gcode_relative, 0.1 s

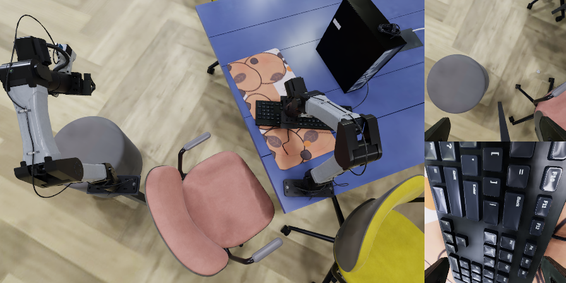R 314 -320 44, 28 2 -96, -96 -1 -28, 92. L 271 445 303, 47 0 -88, -1 -100 0, 92. Camera -182 -13 978, 36 1 -93, 2 -100 0

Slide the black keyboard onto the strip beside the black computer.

T1 G91 G1 X9.3 Y-2.1 Z-0.6 A0.1 B0.3 C-0.9 S92.2
